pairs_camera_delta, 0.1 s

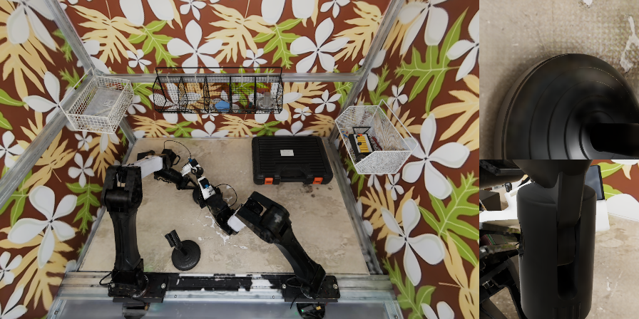R -169 116 932, -53 -58 61, 84 -44 32, 16. L -208 132 987, 75 48 46, 37 28 -89, 0. Camera 889, -2 -62 -79

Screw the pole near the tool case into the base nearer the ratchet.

R: position x=-1 y=+2 z=-2 rotation rx=+0.0 ry=-0.6 rz=-1.0 grip=-16 | L: position x=-8 y=+25 z=+14 rotation rx=-3.3 ry=-3.2 rz=+3.2
